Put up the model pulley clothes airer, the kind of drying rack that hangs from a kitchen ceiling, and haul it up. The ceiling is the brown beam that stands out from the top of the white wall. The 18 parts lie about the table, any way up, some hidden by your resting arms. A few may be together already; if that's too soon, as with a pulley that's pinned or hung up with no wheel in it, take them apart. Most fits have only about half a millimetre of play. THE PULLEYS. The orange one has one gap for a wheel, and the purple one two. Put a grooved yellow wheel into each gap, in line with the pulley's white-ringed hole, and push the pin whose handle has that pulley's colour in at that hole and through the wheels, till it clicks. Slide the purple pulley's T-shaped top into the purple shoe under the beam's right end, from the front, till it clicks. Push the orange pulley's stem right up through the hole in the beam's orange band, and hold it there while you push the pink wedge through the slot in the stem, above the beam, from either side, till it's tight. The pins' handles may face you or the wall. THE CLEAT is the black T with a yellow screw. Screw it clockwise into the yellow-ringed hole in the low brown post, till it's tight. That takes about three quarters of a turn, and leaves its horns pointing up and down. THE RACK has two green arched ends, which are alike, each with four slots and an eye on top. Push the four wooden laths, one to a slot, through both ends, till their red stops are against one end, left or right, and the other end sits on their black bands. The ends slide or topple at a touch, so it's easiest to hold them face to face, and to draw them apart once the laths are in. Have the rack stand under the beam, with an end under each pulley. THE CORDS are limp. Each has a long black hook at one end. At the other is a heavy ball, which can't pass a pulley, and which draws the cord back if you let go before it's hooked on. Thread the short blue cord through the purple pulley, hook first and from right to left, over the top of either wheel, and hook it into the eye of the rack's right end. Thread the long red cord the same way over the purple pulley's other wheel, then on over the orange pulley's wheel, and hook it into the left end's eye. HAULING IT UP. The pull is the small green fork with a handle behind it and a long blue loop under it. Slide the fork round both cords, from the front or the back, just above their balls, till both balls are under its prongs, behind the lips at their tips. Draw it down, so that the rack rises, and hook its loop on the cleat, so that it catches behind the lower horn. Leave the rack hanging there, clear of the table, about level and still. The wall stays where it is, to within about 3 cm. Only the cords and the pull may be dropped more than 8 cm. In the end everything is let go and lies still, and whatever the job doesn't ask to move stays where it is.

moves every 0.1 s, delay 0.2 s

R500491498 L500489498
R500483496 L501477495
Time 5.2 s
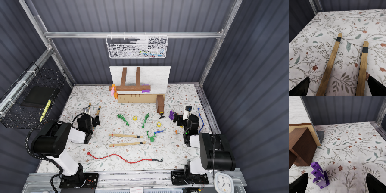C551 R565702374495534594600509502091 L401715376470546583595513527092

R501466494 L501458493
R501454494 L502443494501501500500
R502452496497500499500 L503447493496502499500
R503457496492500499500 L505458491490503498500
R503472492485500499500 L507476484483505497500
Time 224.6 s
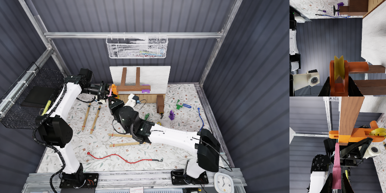C551 R458633352443500582502600501013 L464648372595530502498498600025

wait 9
R501498502500499500490
R503498503
R503498503
R502498502
R502498501
R502498501
R502499501
R502499501
R502499501
R502499500
hold
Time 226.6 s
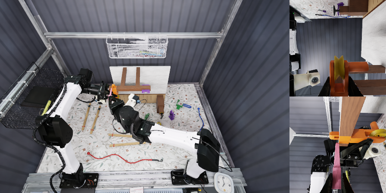C551 R458633352443500582502600501013 L464648372595530502498498600025

hold
R502499500
R502498500
R502498500
R502497499
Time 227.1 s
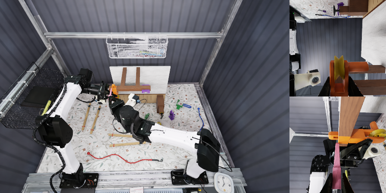C551 R458634352442501582503600501013 L464648372595530502498498600025

R502497500
R501498500
hold
hold
hold
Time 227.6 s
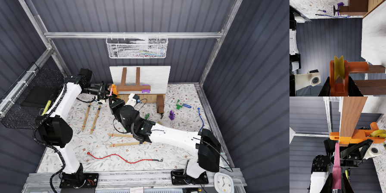C551 R459633352442501582502600501013 L464648372595530502498498600025

R500500501
R501500502
R502500503
R502500504500501501490
R502500503
R501500502
R501500502
R502500503
R502500504500501501490
R503500504
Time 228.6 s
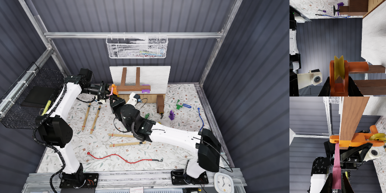C551 R460633354443501582502600501013 L464648372595530502498498600025

R502500503
R502500503
R502500503
R502500503
R502500503
R502500503
R502500503
R502500503
R502500502
R502500502
R501500502
R501500502
R501501502
R501500502
R501500500
R501500499
R501500498
R501500496
R499500494
R496500492500499500490
R495500491500498500490
R494500491
R494500491
R495500491
R496500493
R497500495
R499500496
R498500495
R497500494
R497500494
R497500494
R497500494
R498500496
R499500497
R499500497
R499502497
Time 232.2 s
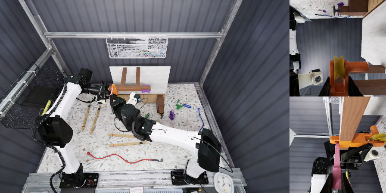C551 R460633354443500582501600501013 L463648372595530502498498600025

R499503498
R499503499
R499503500
R499503500
R499503500
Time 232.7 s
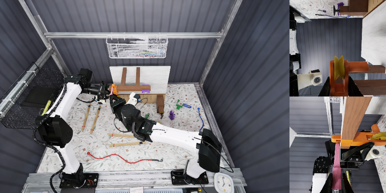C551 R460632353442500582501600501013 L463648372595530502498498600025

R499503500
R500502500
hold
R500502500
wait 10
R500501501
R501500503500501500490
R502501504
R502501504
R503501505500502500490
R503500505
R503500506
R503500506
R503500506
R504500507500502500490
R504500507
R504500506
R503500505
R503500505
R503500505
R502500505
R502500504
R501500503
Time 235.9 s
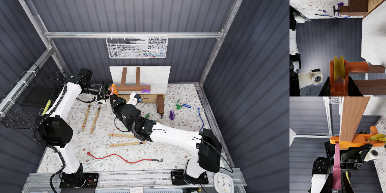C551 R460633354443500582501600501013 L463648372595530502498498600025

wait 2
R499500499
R499500496
R499500495
R500500494
R499500495500497499490
R496500495501494499490
R497501495501494499490
R496500494501494499490
R497500495501495499490
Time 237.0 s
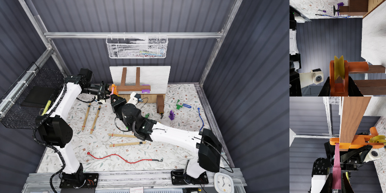C551 R460633354443500582502600501013 L463648372595530502498498600025

R498500496501496499490
R497500496501496499490
R497500496501497499490
R497500496501497499490
R497500495501497499490
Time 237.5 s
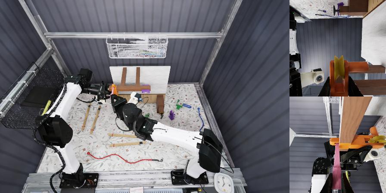C551 R461633354442500581502600501013 L463648372595530502498498600025

R497500495501497499490
R497500496501497499490
R497500496500497499490
R498500497
R498500497
R498500498
R498500498
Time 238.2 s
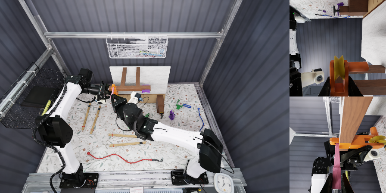C551 R461633354441500580502600501013 L463648372595530502498498600025

R499500499
R499500499
hold
hold
hold
hold
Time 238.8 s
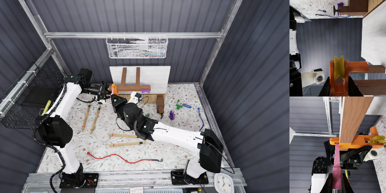C551 R461633354440501580502600501013 L463648372595530502498498600025

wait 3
R499500500
R499500501
R499500503
R500500504
R500500506
R499500507
R498500507
R498500509
R500500500
hold
hold
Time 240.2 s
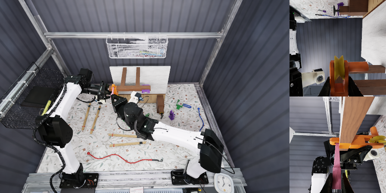C551 R461633355439501580503600501013 L463648372595530502498498600025

R501501502
R502500503
R503500503
R504500504
R504500504
R503500505
R503500505
R503500506
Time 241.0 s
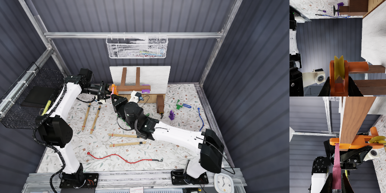C551 R461633355439501579503600501013 L463648372595530502498498600025

R503500507
R502500507
R502500508
R502500509
R501500509
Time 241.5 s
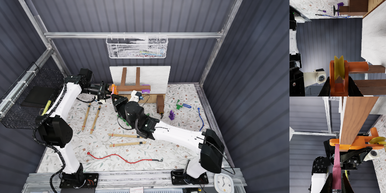C551 R461633355438501578503600501013 L463648372595530502498498600025

R501500510500503501490
R501500510500503501490
R501500512500503501490
R500500513500504501490
R500500513500504501490
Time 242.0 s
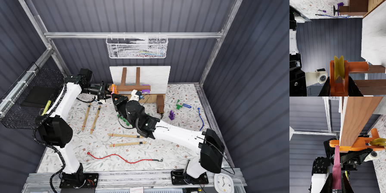C551 R462633356437501578503600501013 L463648372595530502498498600025

R500500514500504501490
R499500514500504501490
R499500514500504501490
R499500514500504501490
R499500514500504501490
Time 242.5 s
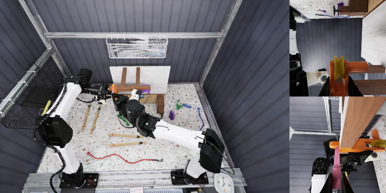C551 R462633357437502577503600501013 L463648372595530502498498600025

R499500514500504501490
R499500514500504501490
R499500514500504501490
R499500514500504501490
R499500514500504501490
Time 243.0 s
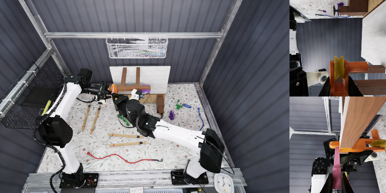C551 R462633357437502577504600500013 L463648372595530502498498600025

R499500514501504501490
R499500514501504501490
R499500514501504501490
R499500514501504502490
R499500514501504502490
R500500514501504501490
R501500514501504501490
R501500514501504501490
R502500514501504501490
R503500514501504501490
R504500514501505501490
R504500514501505501490
R505500514501505501490
R505501514501505501490
R504501514501505501490
R504501514500505501490
R505500514500505501490
R505500514501505501490
R505500514501505501490
R504501514500505501490
R504501514500505501490
R505500514501505501490
R505500514501505501490
R505501514500505501490
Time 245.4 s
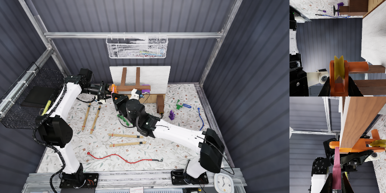C551 R461633357436502577504600500013 L463648372595530502498498600025

R505501514500505501490
R505501515501506501490
R506501515501507501490
R507501515501507501490
R507501516500508501490
R507501516500508501490
R508501516500508501490
R508501516500509501490
R508500517501509502490
R508500516500509501490
R508500516500509501490
R508500515500510501490
R509501516500510501490
R509500515500510501490
R509500515500509501490
R509500515500509501490
R509501514500509501490
R510500511500508501490
R510501508500507500490
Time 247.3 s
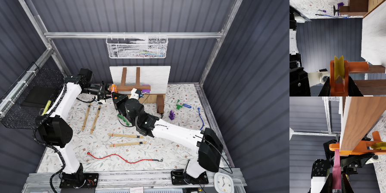C551 R461633359438501578503600501013 L463648372595530502498498600025

R510501507500506500490
R509501507500506500490
R509501506500506500490
R509501506500506500490
R509501506500506500490
R509501506500506500490
R508501507500505500490
R508501508500505500490
R508501508500505500490
R508501509500504500490
R507501509500504500490
R507501509500504500490
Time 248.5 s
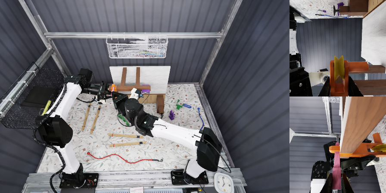C551 R461633359439501579502600501013 L464648372595530502498498600025

R507500509500503500490
R507501509500503500490
R506501510
R506501510
R506500510
R506501509
R506500509
R506501509
R506500509
R506501509
R506500509
R506500509
R506500509
R506501509
R506501509
R506500509
R506501509
R506500509
R506501509
R506500509
R506501509 L499500500500500500517
R506501509 L499500500500500500517
R506501509 L500500500500500500515
R506501508
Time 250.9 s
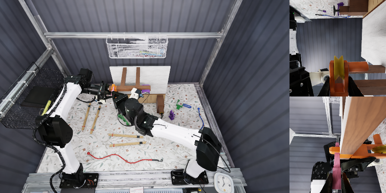C551 R461633360439500579502600501013 L463648372596529502499497600040

R506501508
R506501508
R506501508 L500502500
R505501508 L499502500
R506501508 L496504500
R506501508 L492505499
R505501508 L490507499
R505501508 L490508499
R505501508 L491509499
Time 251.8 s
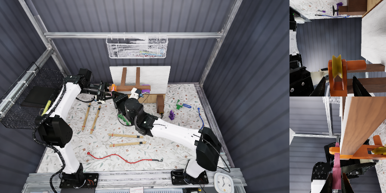C551 R461633360439500579502600501013 L462648372595530503498496600040

R505501508 L492510500497501500500
R505501508 L492512501496501500500
R505501508 L493513502496500500500
R505501508 L496514501495500500500
R505501508 L498512501495500500500
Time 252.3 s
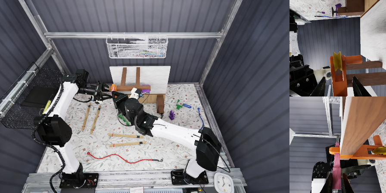C551 R461633360439500579502600501013 L459647372595530504498493600040

R505501508 L499512500494501500500
R506500508 L499512500494500500500
R506501508 L499512501494500500500
R505501508 L499511502495500500500
R505501508 L500509502496500500500
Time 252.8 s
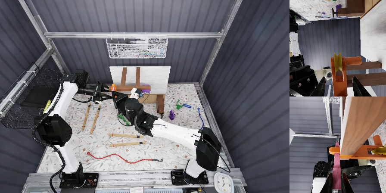C551 R461633360439500579502600501013 L458648371595530503499494600040

R505501508 L500507501497500500500
R506501508 L500502499
R505501508
R505501508
R506500508
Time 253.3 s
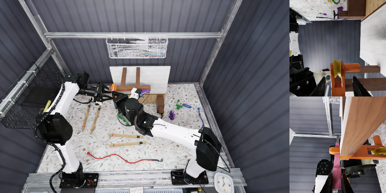C551 R461633360439500579502600501013 L458651372595530502499498600040

R505501508
R505501508499502499490
R504501509
R504501509499501499490
R503501509
R503501509
R503500509
R503501509500500499490
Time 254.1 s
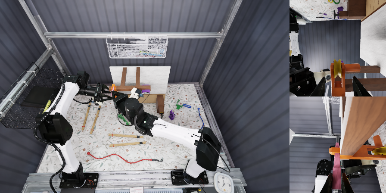C551 R461633360439500579502600501013 L458651372595530502499498600040

R504501509
R505501509500501500490
R505501510
R505501510500502500490
R505501510
R505501510
R505501510
R505501510
R505501510
R505501510
R505501510
R505501510
R505501510
R505501510
R503501507
R502500504
R501500503500501500490
R500500501
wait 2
R501500502500501500517
R501500502500501500517
R500500501500500500514
R490499491500494500500
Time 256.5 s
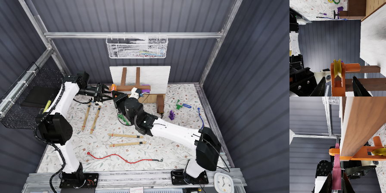C551 R464633363445501584503600501028 L458651372595530502499498600040

R485498486501490500500
R484498485501490500500
R487498487501491501500 L493504500
R491498490501493500500 L487508500
R497498490501495500500 L482511500
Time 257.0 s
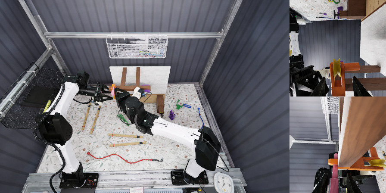C551 R464633364446501584503600500029 L458651372595530502499498600040

R503498490 L480514501
R509499486 L488513502
R516499481 L494513504497501500500
R524497474 L500511504497501500500
R530495469 L500509504497501500500
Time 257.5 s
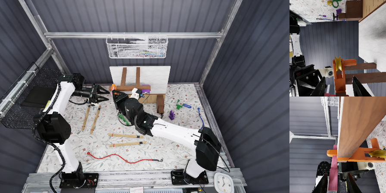C551 R463634359440502580503600500029 L451652371595530504498495600040

R544507475503501494509 L500509505497501500500
R557520483505502486509 L501509505496501500500
R564537495507501478500 L500508505497501500500
R563547502508499473500 L500506503
R558555505508497469500 L501502500
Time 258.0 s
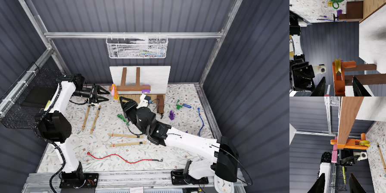C551 R478636349439502579510599505037 L451654372595530502499497600040

R553559504508494467500
R550559503508493466500
R550558503508492466500
R550558503508491466500
R550558503508490466500
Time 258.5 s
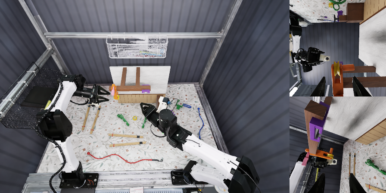C551 R503654354442517580544589514037 L451655372595530502499498600040

R549559502508489465500
R548558500508489466500
R547558499508488466500
R547557499508488467500
R547555501509488467500
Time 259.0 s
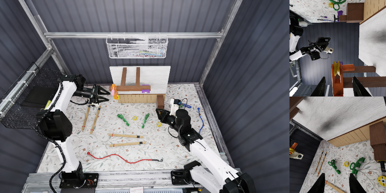C551 R524672358448531579572566522037 L451655372595530502499498600040

R547557503508488467500
R545557505509488467500
R545553508511488467500
R540550510512488470500
R538548512512488471500
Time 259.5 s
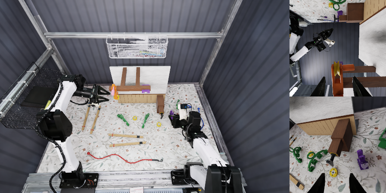C551 R547694361458547578590532530037 L451655372595530502499498600040

R519539513510490479500
R504529515509492486500
R494518514508494493500
R493514513507497496500
R497507508505499498500
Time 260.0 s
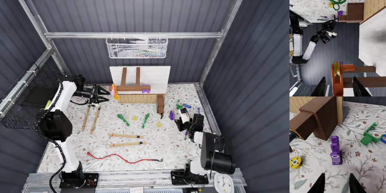C551 R558712367463553576591506541037 L451655372595530502499498600040

R500502504504501499500
R502499500502502499500
R502501498
R502504496
R502504496
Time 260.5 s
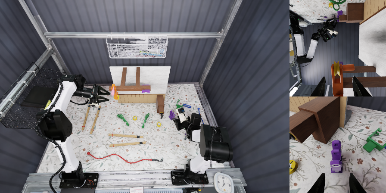C551 R556714370461549578590501544037 L451655372595530502499498600040

R501504496
R501504496
R500503496
hold
hold
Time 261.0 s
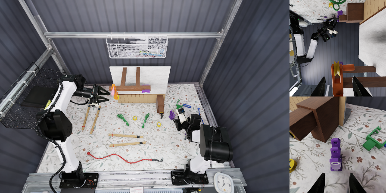C551 R557715370463550578590501543037 L451655372595530502499498600040

hold
hold
hold
hold
hold
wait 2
